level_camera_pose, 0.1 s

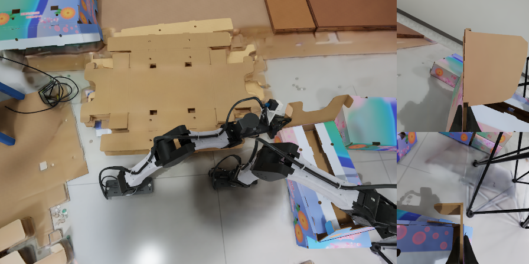R 623 734 -1, 80 60 -5, 19 -33 -92, 3. L 370 784 359, 97 -5 24, 19 -43 -88, 3. Camera 1017, 3 93 36, 100 -3 0
R656684250580560495519467408003 L593696340597495524519457412003

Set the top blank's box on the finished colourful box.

R656679246582556489513463408000 L598694336598491519513456411000
